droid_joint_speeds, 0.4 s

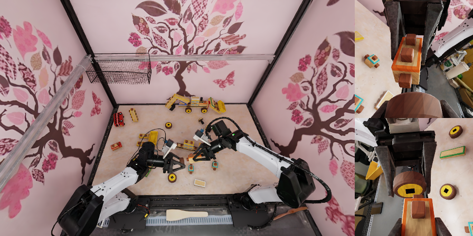R joints 30 81 58 -43 -64 -17, 176 -33 212, -28 87 -40, 75 -6 -65, 31. L joints -32 62 21 25 61 -28, 149 35 196, -8 -99 -15, -74 -5 67, 51. Camera -123 63 887, 63 -1 -77, -2 -100 0

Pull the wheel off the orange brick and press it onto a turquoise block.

[0.00, -0.01, -0.01, 0.01, 0.02, 0.02, 0.81, -0.01, 0.01, 0.00, 0.02, -0.01, -0.01, 0.60]
